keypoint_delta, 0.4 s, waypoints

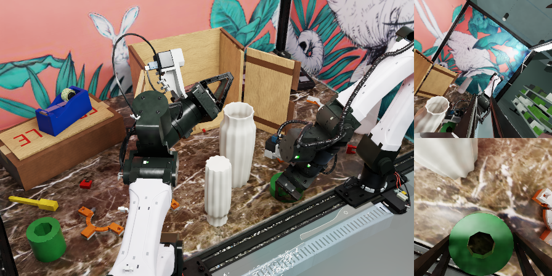R 210 778 790, -32 92 24, 59 -1 81, 97. L 30 418 704, 68 -27 68, 44 -58 -68, 23. Camera 797, 0 62 78, 100 0 0

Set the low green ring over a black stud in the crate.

R500498500516501516492499484 L500500499502498498498504504
